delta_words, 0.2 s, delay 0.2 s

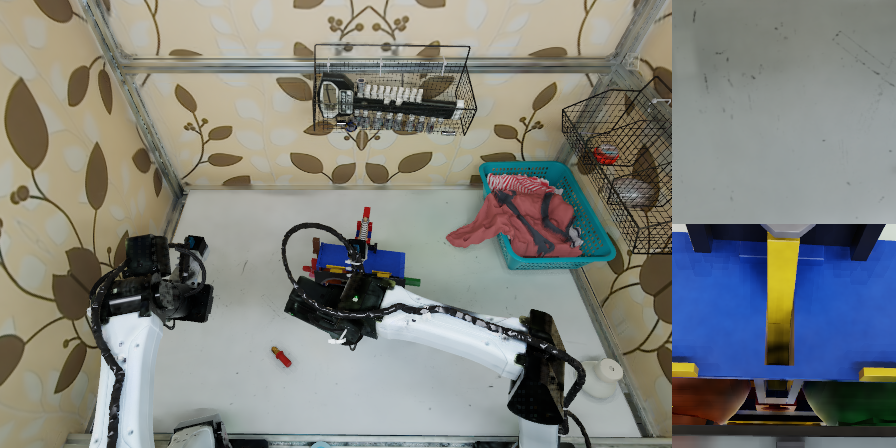R 33 685 390, 13 67 73, 99 -4 -15, 8. L -274 680 364, 7 89 46, 99 0 -15, 27. Camera 893, -1 78 63, 100 2 0

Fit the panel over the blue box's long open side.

R left 4 up 4 away 3 tipnear 1 tipleft 2 close 8 L right 0 tipaway 0 open 1
